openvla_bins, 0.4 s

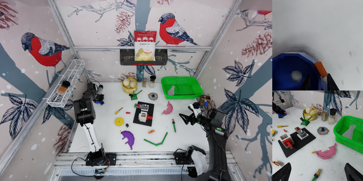R 342 146 761, -54 -33 77, 81 -45 38, 93. L -336 75 1067, 11 19 98, 97 18 -14, 26. Camera 901, 1 -65 -76

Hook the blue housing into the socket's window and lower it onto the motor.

128 128 128 128 128 128 255 128 127 128 128 127 128 0
